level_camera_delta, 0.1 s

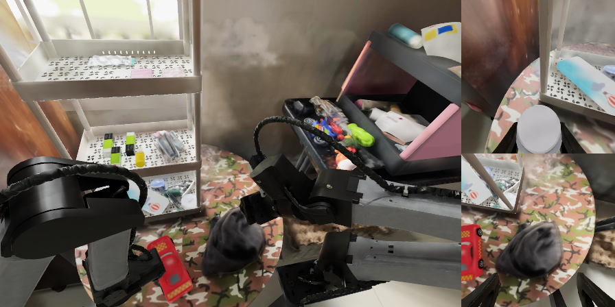R 119 493 304, -25 83 50, 90 1 44, 80. L -275 628 247, -53 39 75, 82 2 57, 41. Camera 745, 7 72 69, 99 -10 0

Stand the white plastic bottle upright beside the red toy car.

R500500500500500500501 L500539500501498497496
